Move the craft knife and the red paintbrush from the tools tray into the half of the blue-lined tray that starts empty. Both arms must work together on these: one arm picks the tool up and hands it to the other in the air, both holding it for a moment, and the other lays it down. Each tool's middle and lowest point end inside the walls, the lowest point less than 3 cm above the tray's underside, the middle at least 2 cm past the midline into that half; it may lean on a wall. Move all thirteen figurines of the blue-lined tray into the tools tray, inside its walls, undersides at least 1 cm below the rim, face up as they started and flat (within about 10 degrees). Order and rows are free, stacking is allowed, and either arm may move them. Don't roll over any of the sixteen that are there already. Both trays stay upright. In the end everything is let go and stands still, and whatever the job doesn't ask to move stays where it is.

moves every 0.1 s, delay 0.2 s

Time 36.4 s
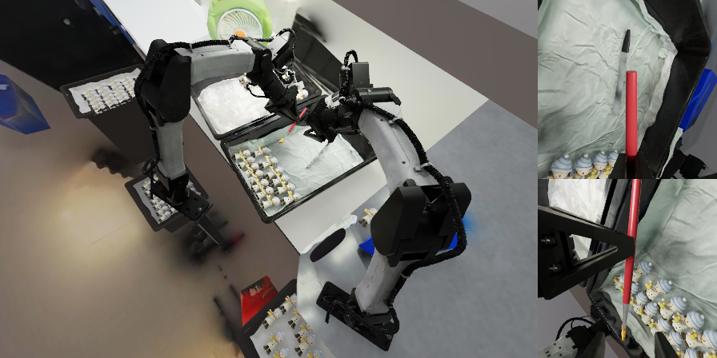C564 R522637354443574536563567462036 L523646370563572470564431467007

R484517505498499503500 L500479506507498495500
R487518504497500503500 L500486505505499496500
R488517502497500503500 L500496504
R491514501497500502500 L499504503
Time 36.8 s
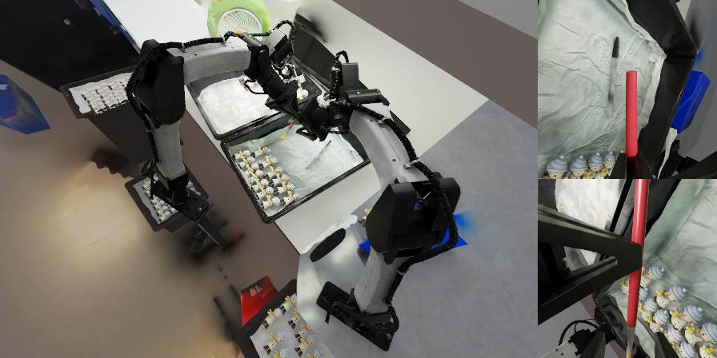C564 R517639357441572537562569464036 L524640371566570474561429464007

R492515499497500502500 L499506502
R492516499497500502500 L499505501
R492517499497500501500 L500505501
R492518499496500501500 L500504500
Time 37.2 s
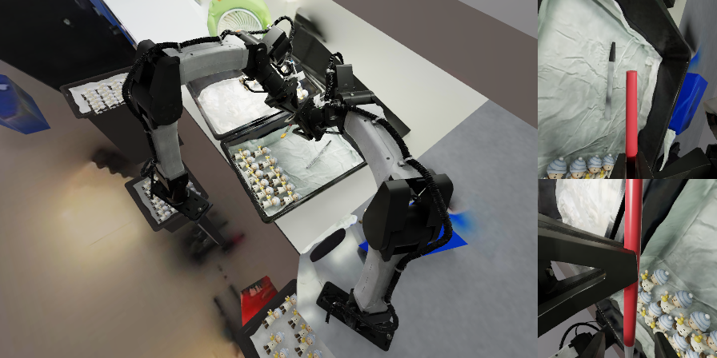C564 R515640358441571538561570464036 L523639371567570476560429463007

R493518499496500501500 L500504500
R495516498496500501500 L500504500
R497513497497500500500 L500503500
R498511497497500500500 L500503501
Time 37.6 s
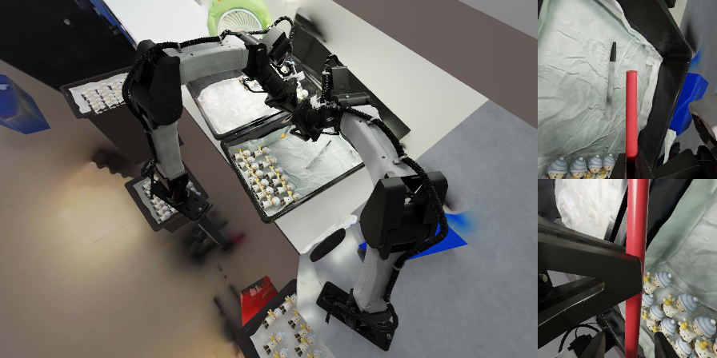C564 R513642359440571537561571464036 L523640371567570476560429463007

R498511496497500500500 L500503500
R498511496497500500500 L500503500
R498511496497500500500 L501503500
R499510496497500500470 L501502500
R499508497497500500470
R500505499498501500486
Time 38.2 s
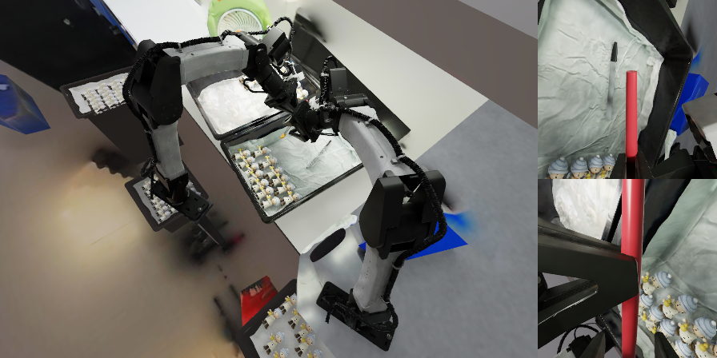C564 R513643359440571536561570464028 L523640372567570475560429463007

R501504498 L500498499
R501504498 L500498499
R501503498 L500498499
R501503498498501500505 L501497499
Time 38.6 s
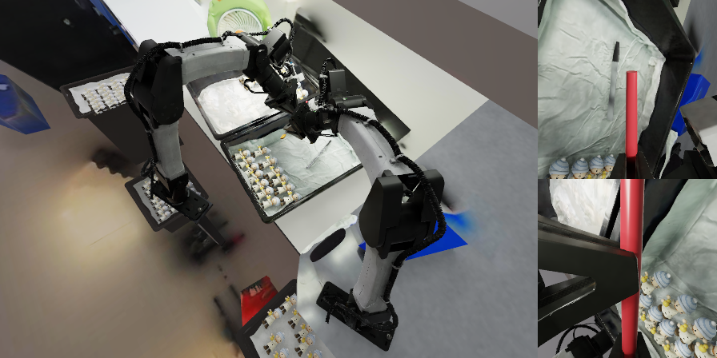C564 R512644359440571536561570464007 L523641372567570475561430464007

R501503498 L501498499
R501503498 L500498499
R501503498 L501497499
R501503498 L501497499
R501503498 L501497499
R501502498 L501497499
R501502498 L501497499
R501502498 L501497499
R501502498 L501497499
R501502498 L501497499
R501502498 L501497499
R501502498 L501497499
R501502498 L501497499500500500523
R501502498 L501497499500500500523
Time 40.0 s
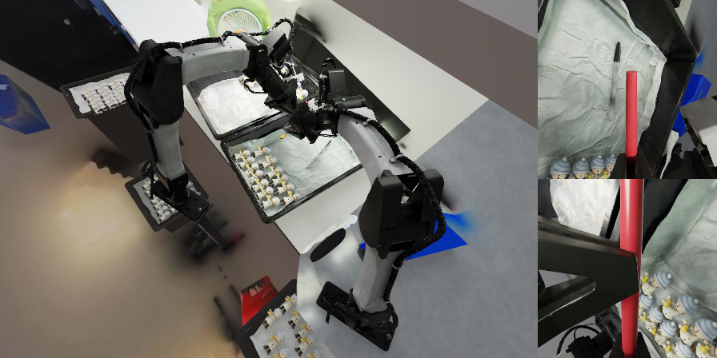C564 R512644359440571536561570463007 L523641372566571476561430463007

L500497500500500500515
R500492506505498500500
R499488508507498500500
R499488508507498500500
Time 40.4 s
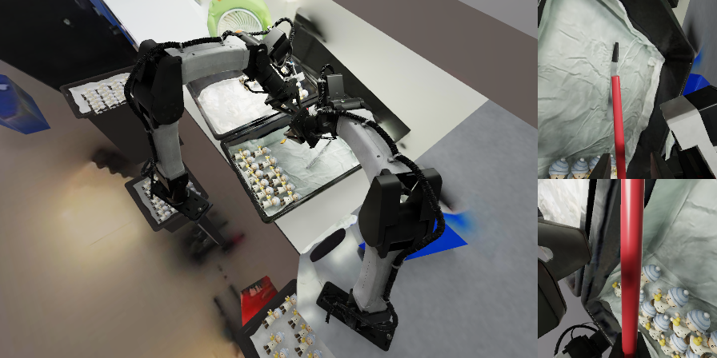C564 R513648356441574532560567457007 L523640372567570475560429463029

R508494505507498500500 L490494503
R517500501507498500500 L481488507
R524510505502500494500 L472482505502501501500
R530515508498503487500 L465478501505503501500
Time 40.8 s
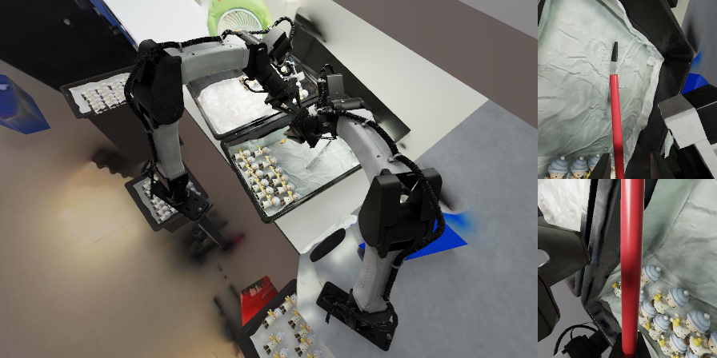C564 R513648356441574532561567458007 L523640372567570475561429464029

R531515517496505482500 L464480484512507504500
R532524519492507478500 L466482470518510506500
R532532514488508476500 L466491463523512509500
R533535509485509475500 L465503459524512513500
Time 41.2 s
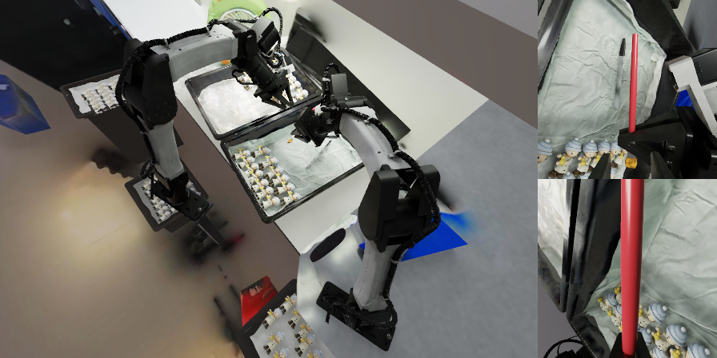C564 R519652361450580534566561455007 L515633373566572478561431461029

R529537503487507479500 L465511462524511515500
R526539500489505484500 L465514466525510515500
R520543494491503490500 L464513469526509515500
R513543496495502494500 L464511471527508515500
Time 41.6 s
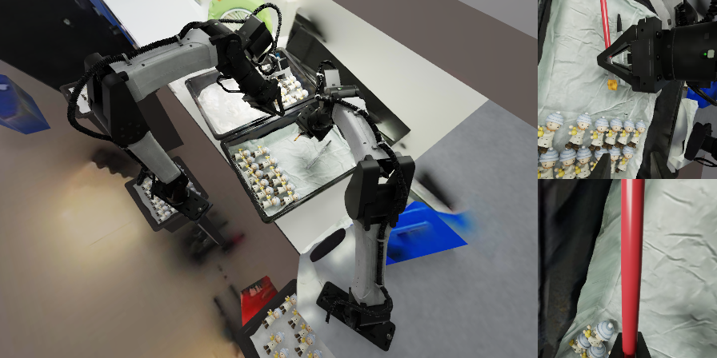C564 R527662367469591529572542445007 L507629359560579486558445440029

R507536497497501496500 L464510473527507515500
R506531500 L464510474527507515500
R504523504 L463511476527506516500
R504522504 L463511478528505516500
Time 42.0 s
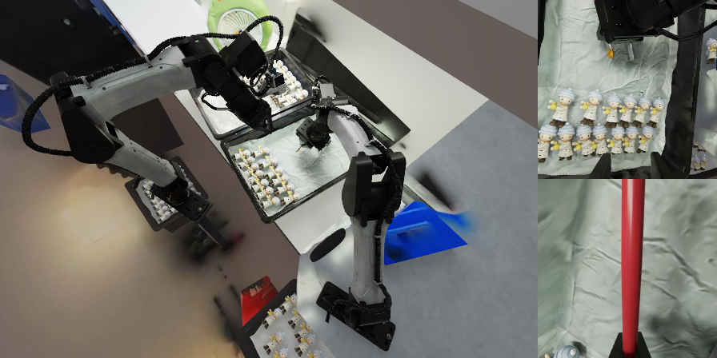C564 R529674364475594522573534441007 L499628344552585498553465423029

R504518503 L467511487524502514500
R503513502 L471511496521498512500
R504509501 L479510508515495509500
R504508500 L484510513511493507500
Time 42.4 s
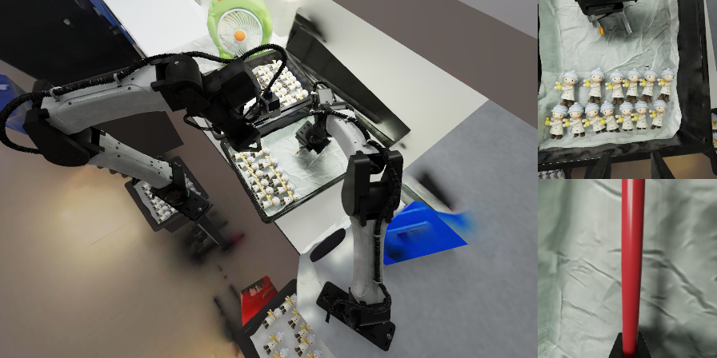C564 R530678365475594523573534441007 L492628332545589509544487411029

R504508499500500498518 L488509514508494505500
R504508499500500498518 L490509512507495504500
R503506499499500499512 L491509510507496504500
R504505498 L492508510506496504500
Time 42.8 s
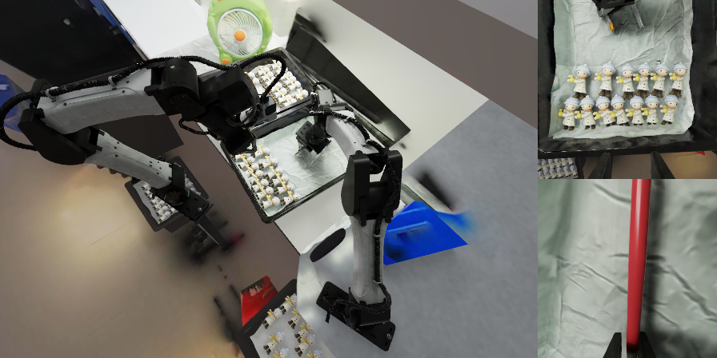C564 R530679366475594524573535442018 L489628332542590515546494411029

R504505498 L494505508505497502500
R504505498 L497502506504498501500
R504505498 L498501504503499501500
R504505498 L500500502
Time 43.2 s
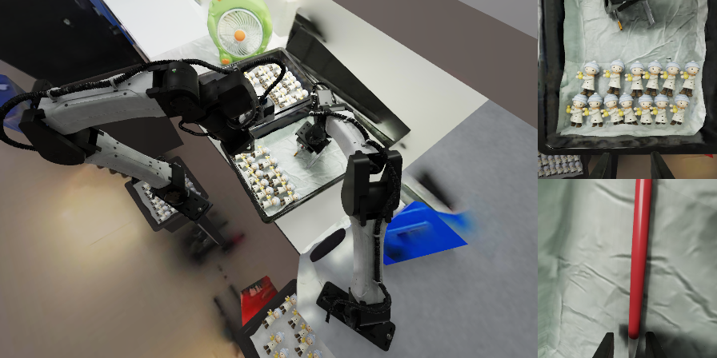C564 R529679366475594524573535442023 L487630334539590519548498412029

R503505498
R503505498
R505496496
R507488494
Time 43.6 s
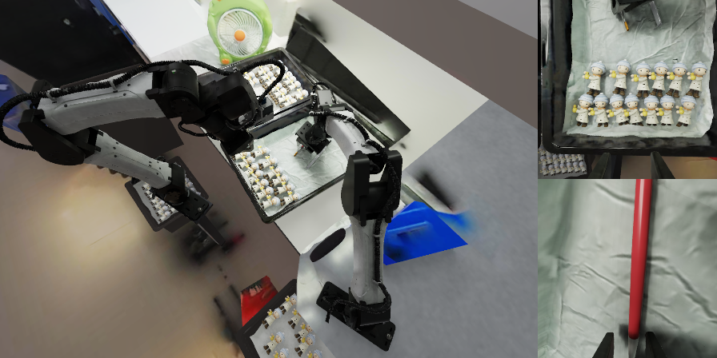C564 R529679366475594524573535442023 L487630335538590522549501413029

R509477491
R510465489
R510451486
R509437484
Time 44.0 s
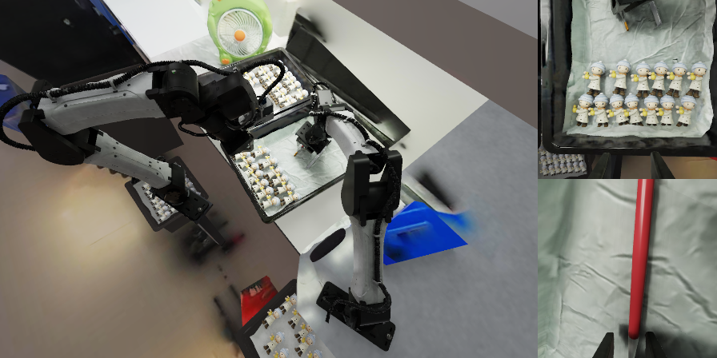C564 R530679366475594524574535443023 L487630334538590522549501413029

R502426487
R495428494506499502500
R493422492508499503500
R494420487507499503500
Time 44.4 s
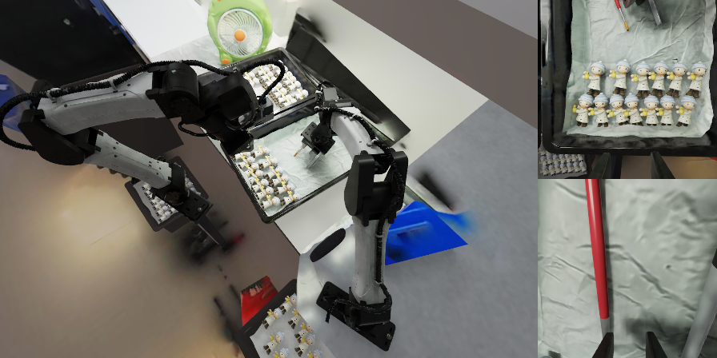C564 R534675361479596518574527439024 L487630334538590522549501413029

R493430490507499504500
R493425489508499504500
R493436490507499504500
R498434482509499502540
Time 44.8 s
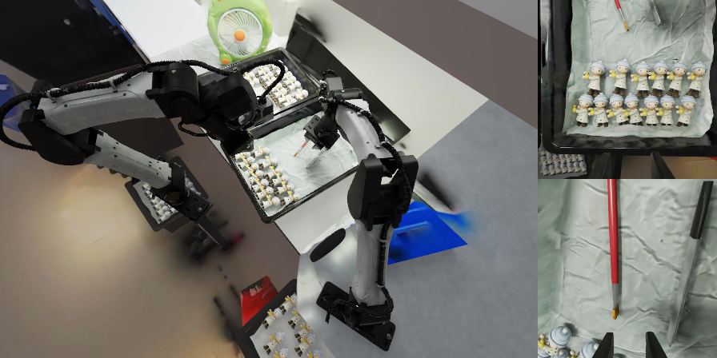C564 R535665359480596518574527439024 L487630334538590522549501413029

R503432474512498500540
R503438476512498500528
R507441476515499500508
R511449476516499499500
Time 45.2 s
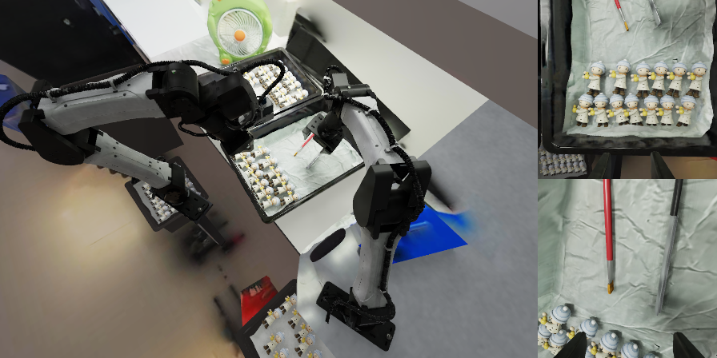C564 R537657352481597518575526440064 L487630334538590522549501413029

R515457469515499498500
R516453471518498498500
R515450475520498498500
R515451475521498497500
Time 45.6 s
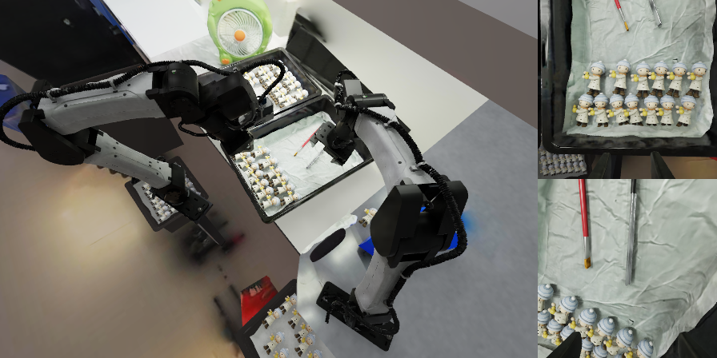C564 R542652341486597522577524441070 L487630334538590522549501413029

R515453475520498497500
R516456473520497497500
R516457473519497497500
R516458472519497496500
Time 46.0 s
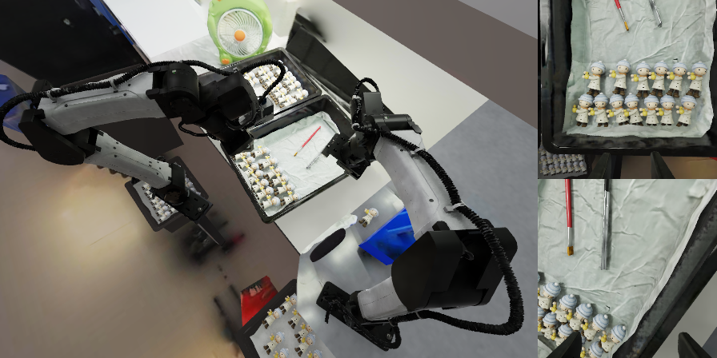C564 R549646329491595531579526444070 L487630334538590522549501413029

R516459472519497496500
R516460471519497496500
R516461470518497496500
R515463472518497496500
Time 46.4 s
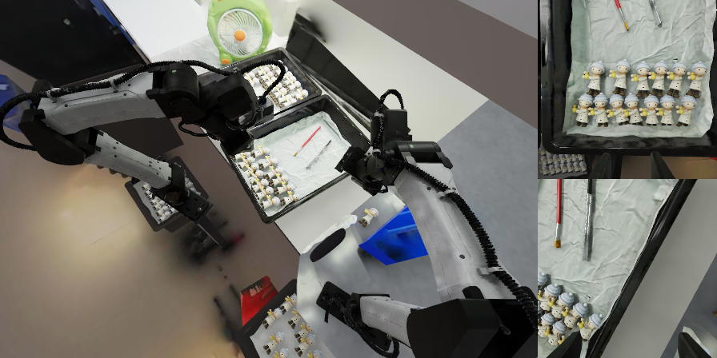C564 R556641317496592539581526447070 L487630334538590522549501413029

R508467482515497497500
R506470484514496498500
R504473486513496498500
R504475483512497499500
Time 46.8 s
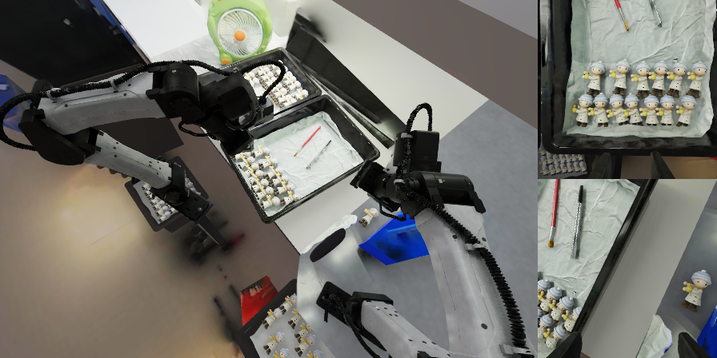C564 R563636308501588547582526450070 L487630334538590522549501413029

R501473485512496499500
R497474490511496500500
R495477491510496501500
R494479491509496502500
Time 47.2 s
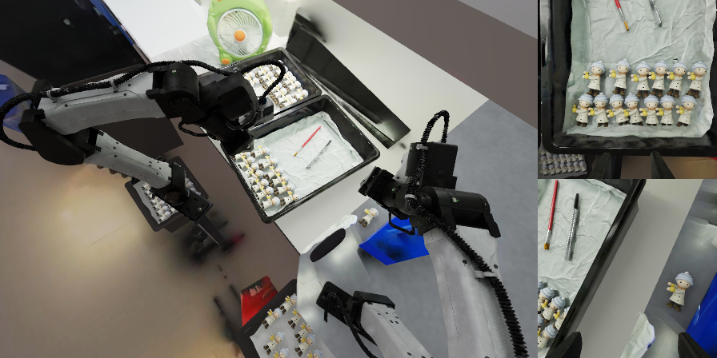C564 R567634303504586551584525451070 L487630334538590522549501413029

R495479490509496502500
R494478490509496502500
R493479490509496502500
R492479490509496502500
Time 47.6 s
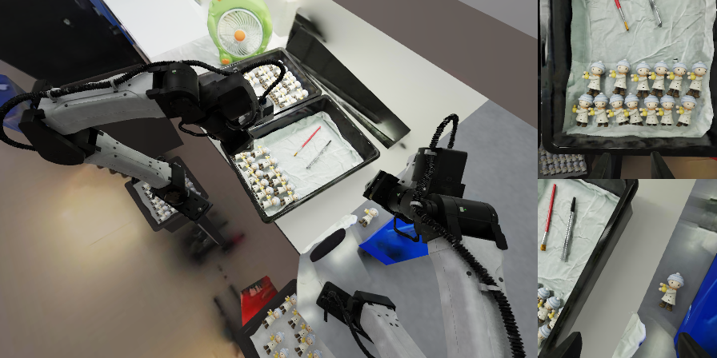C564 R569633301507585553584524451070 L487630334538590522549501413029

R491480492509496503500
R489480495509496504500
R488481497508496504500
R487482498508495504500
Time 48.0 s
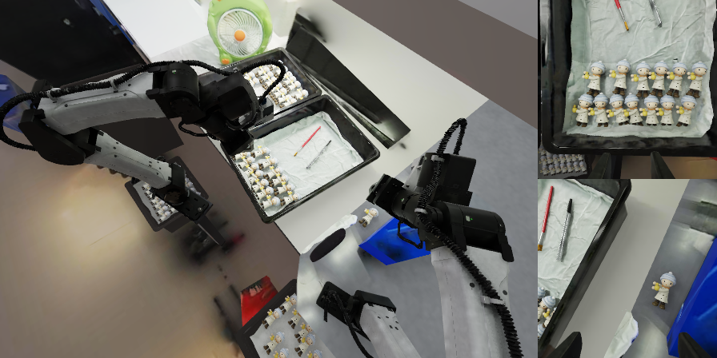C564 R570633299508584554584523451070 L487630334538590522549501413029

R486481498508495504500
R487481499508496504500
R488483499508496504500
R491487501506497504500
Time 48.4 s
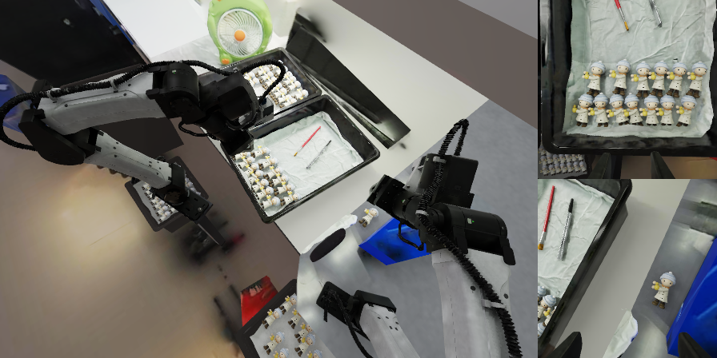C564 R570632298508583555585524453070 L487630334538590522549501413029

R493492502503498503500
R497495503
R499495502
R501496502
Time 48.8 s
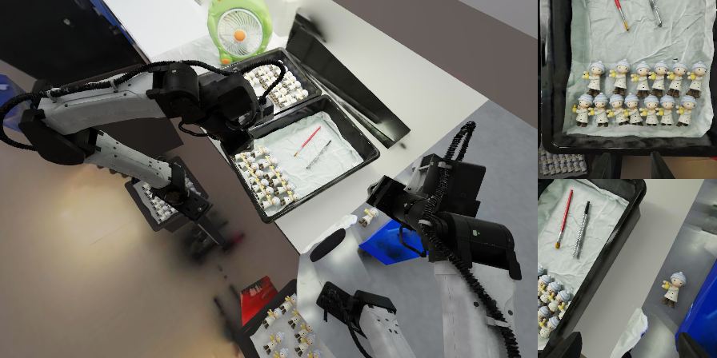C564 R567629298503581559585529456070 L487630334538590522549501413029

R501498502
hold
hold
hold
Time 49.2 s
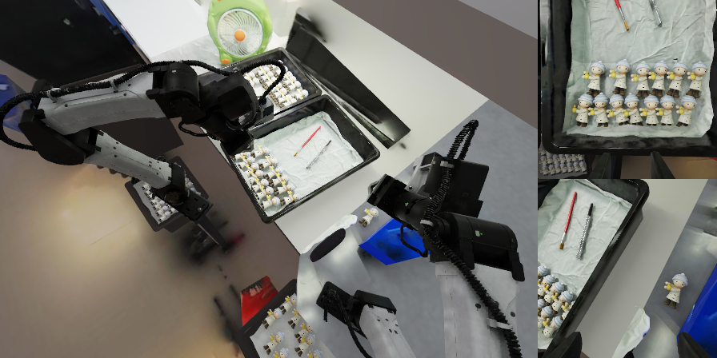C564 R567628298503580560585529457070 L487630334538590522549501413029

hold
hold
hold
L506492499499503499516
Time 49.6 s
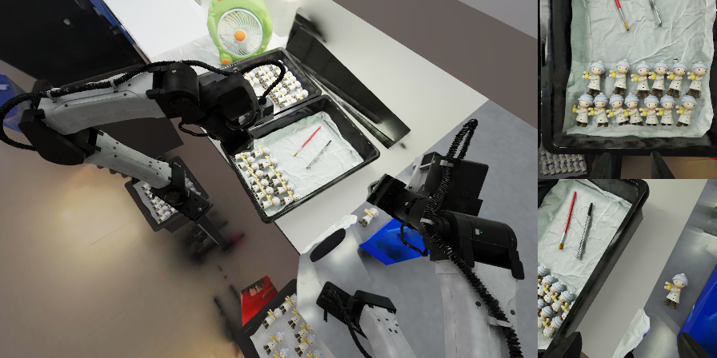C564 R567628298503580559585529457070 L487630334538590522549501413029

L512484497498505499516
L522483494496511499509
L526483492494517498500
L527492489492522499500
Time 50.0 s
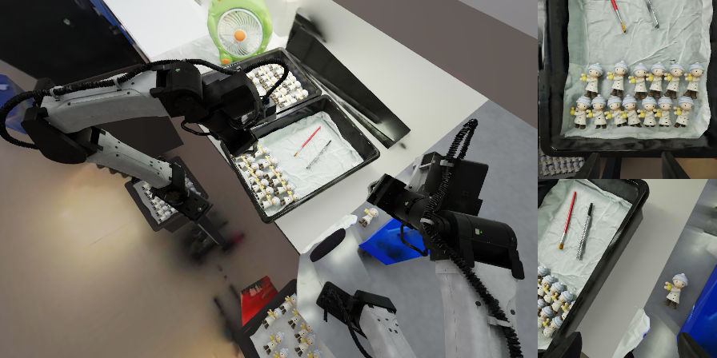C564 R567628298503580559585529457070 L490629334539590520547500412044

L529496489491526499500
L532501487491528497500
L535504487491529495500
L532506487491530494500
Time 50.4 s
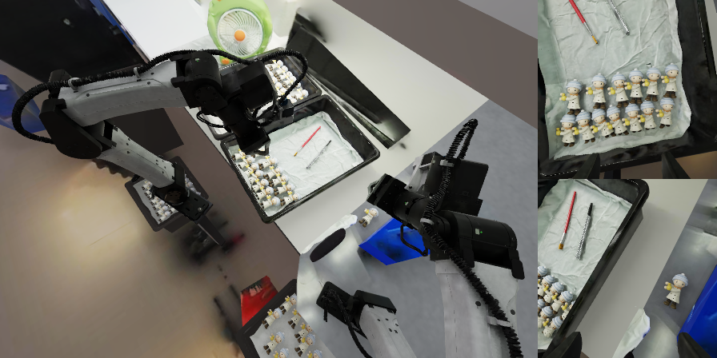C564 R567628298503580559585529457070 L498629332539592506530494405044

L530506488490530493500
L528508489490530493500
L527510489490530492500
L525512489489530492500
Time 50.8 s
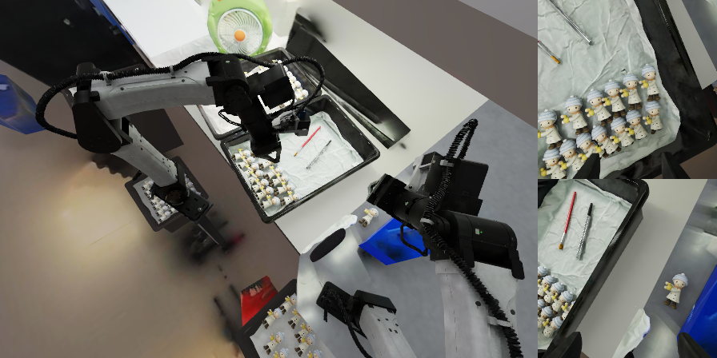C564 R567628298503580559585529457070 L506635329538592487505484401044

L524513489489530492500
L523513490489530492500
L521512490489530492500
L520516490489529493500
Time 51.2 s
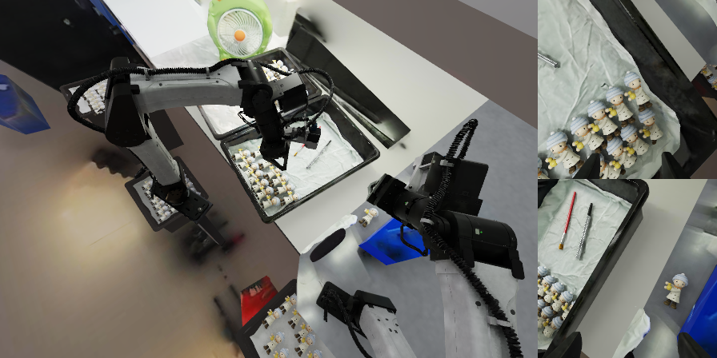C564 R567628298503580559585529457070 L513643326532589468478474406044

L518520490488528493500
L514523491488526494500
L509521492488523495500
L505515493489520496500
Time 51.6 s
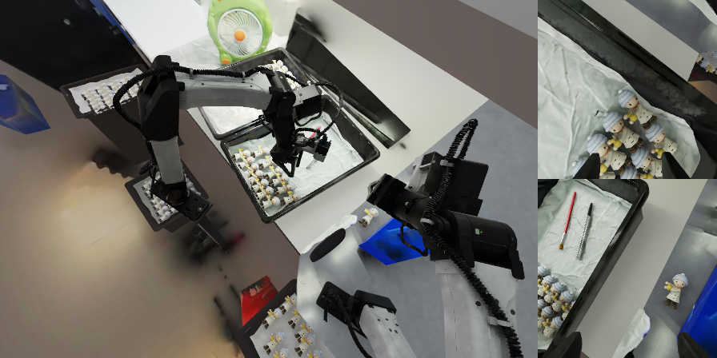C564 R567628298503580559585529457070 L519652324525585454453469417044

L502505493491514497500
L498502491492510498500
L496501490492507500500
L496503489492505501500
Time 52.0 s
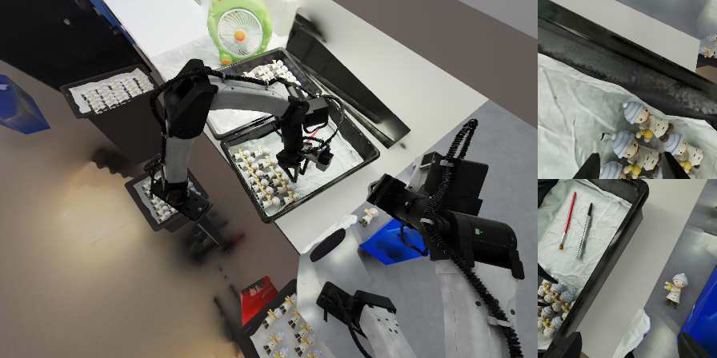C564 R567628298503580559585529457070 L523660324519582446438467429044

L496505489492504502500
L497505490493504502500
L497505490493504502500
L498506489493504502500
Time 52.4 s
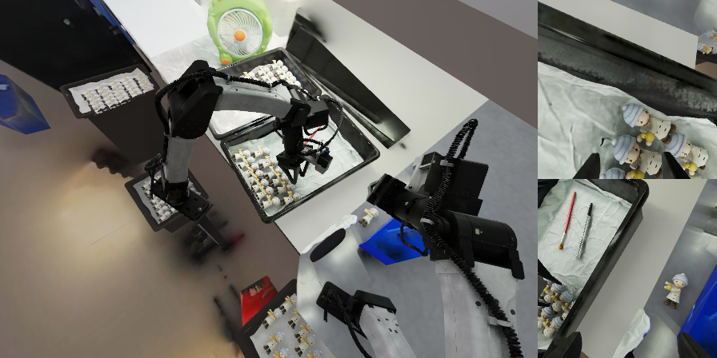C564 R567628298503580559585529457070 L523662323518581444435467432044

L499505489493503502500
L499501490493502501500
L498498491494502501500
L498497492494502501500
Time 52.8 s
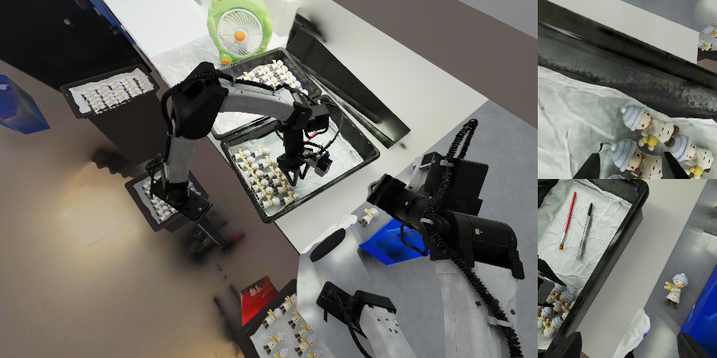C564 R567628298503580559585529457070 L523664322515580442433466434044

L497497492494501501500
L497497492494501501500
L497497493495501502500
L496498494496501502500
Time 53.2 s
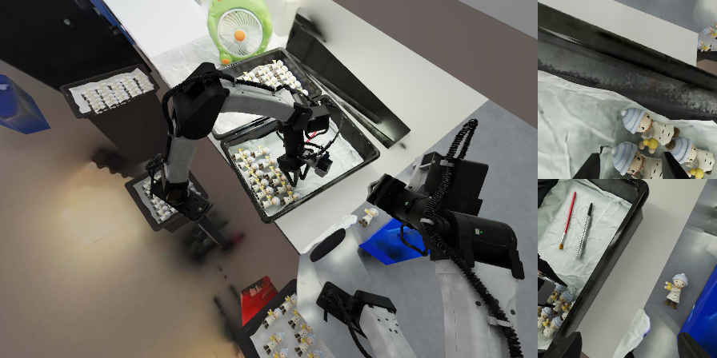C564 R567628298503580559585529457070 L523664322516579441432465435044

L496499496497500502500
L497497498
L498498499
L498498500
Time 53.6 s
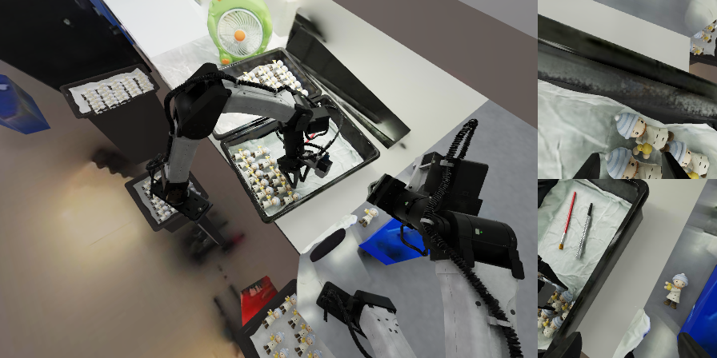C564 R567628298503580559585529457070 L523664320515577438432463437044

hold
hold
hold
hold
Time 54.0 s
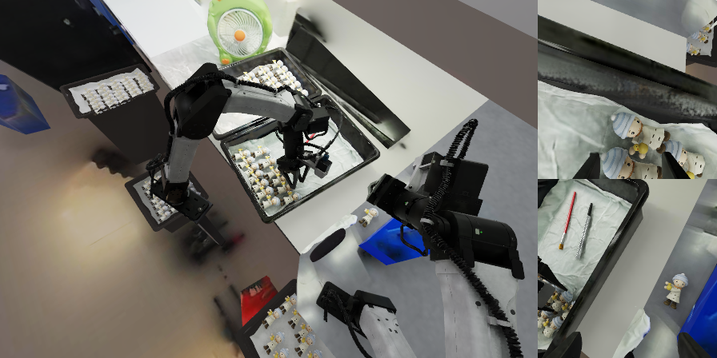C564 R567628298503580559585529457070 L522664320514577438433461437044

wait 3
L502501499503505503500
L505503498505510506500
L506509495506512507500
L499520492506511509500
L491527491505508509500
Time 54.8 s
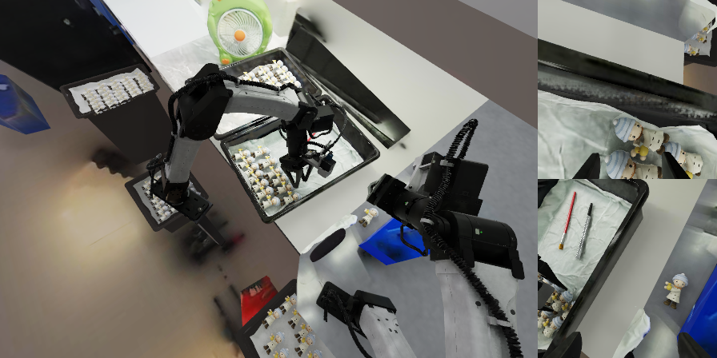C564 R567628298503580559585529457070 L525662319512577438430463439044

L491527492505505507500
L494522496504503504500
L495524497504502504500
L497525498504501503500
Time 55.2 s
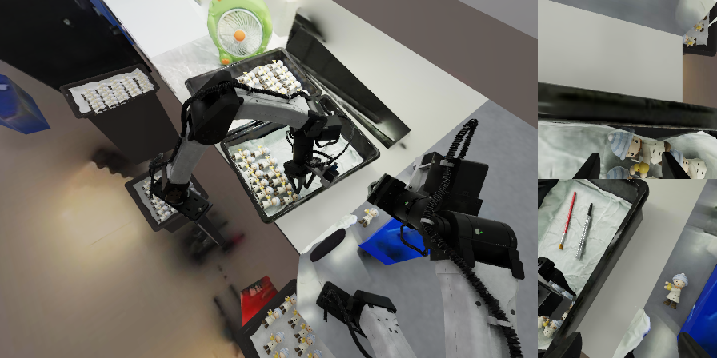C564 R567628298503580559585529457070 L525665315504579439427460444044

L498526498504500502500
L498527498504500503500
L498524499504500503500
L498522502504499502500
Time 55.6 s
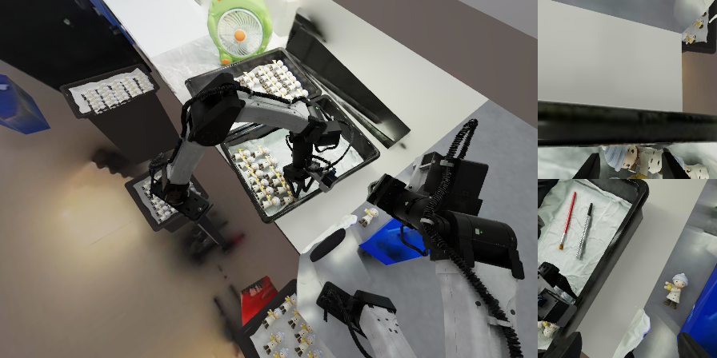C564 R567628298503580559585529457070 L524668313502579439427460445044

L495524504503499503500
L493523505503499503500
L496519505504499502500
L497517506504499502500
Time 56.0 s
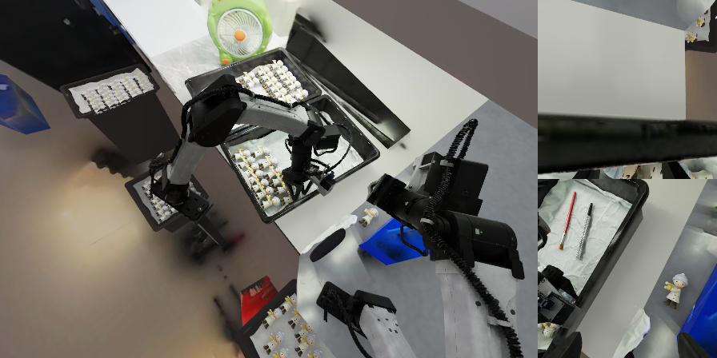C564 R567628298503580559585529457070 L524670312502579439427460445044

L498515506504499502500
L498514506504499502500
L498514506504499502500
L498514506504499502500
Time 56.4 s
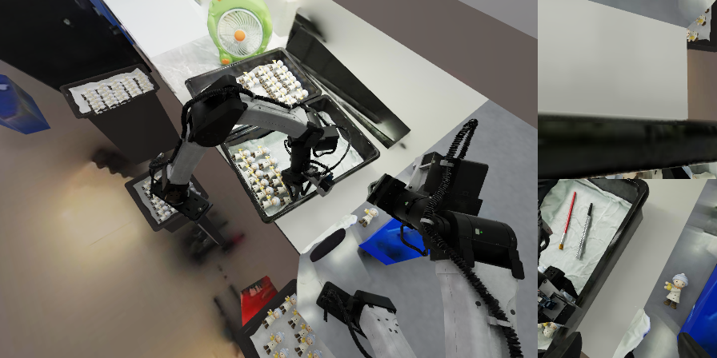C564 R567628298503580559585529457070 L523671312502579439427460445044

L498512505503499502500
L498510503
L499507502
L499504500
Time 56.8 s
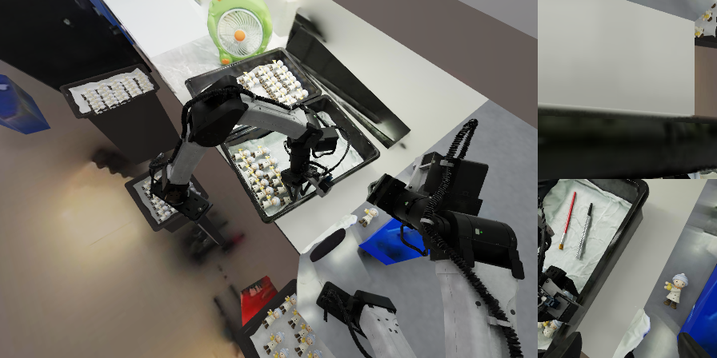C564 R567628298503580559585529457070 L523673313502581441427461444044

hold
L500501500500500500470
L500501500500500500470
L499502501501501500482
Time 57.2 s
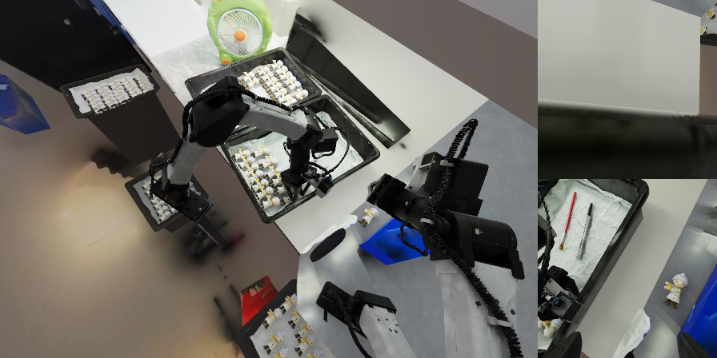C564 R567628298503580559585529457070 L523674313502581441428460443039

L498503502501501501484
L498502502501501501484
L498502502501501501484
L501495501
L505487500
L505472500
L504458501
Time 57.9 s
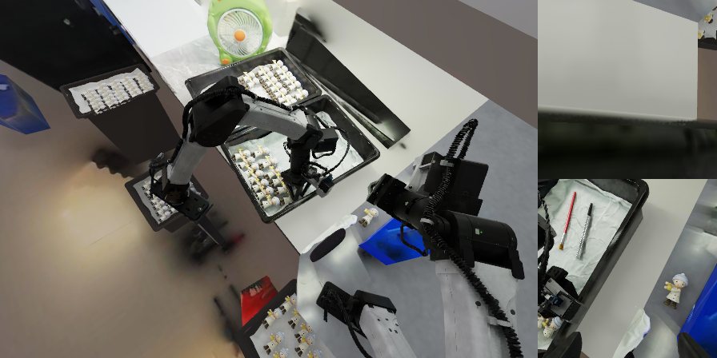C564 R567628298503580559585529457070 L523674313502580440428460443032

L496441504499499500490
L488430507497497500490
L478425515497496499490
L472420523497495497490
